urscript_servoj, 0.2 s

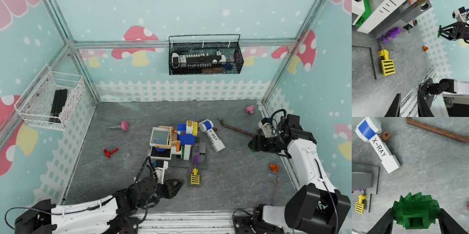R joints -17 77 64 -57 -22 -12, 296 -329 172, 42 25 -87, 3 -96 -26, 62. L joints -65 51 14 17 -3 -60, 142 26 136, 45 -82 -36, -30 -52 80, 26. Camera -121 48 892, 63 -1 -77, -1 -100 0
servoj([-0.2995, 1.3357, 1.1194, -0.9979, -0.3764, -0.2073]) # right
rq_move(89) # right
servoj([-1.1380, 0.8980, 0.2413, 0.2908, -0.0596, -1.0469]) # left
rq_move(186) # left

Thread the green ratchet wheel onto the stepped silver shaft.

servoj([-0.2184, 1.0858, 0.9966, -0.8944, -0.5171, 0.0137]) # right
rq_move(201) # right
servoj([-1.2087, 0.8981, 0.2895, 0.3954, -0.2166, -0.8601]) # left
rq_move(185) # left
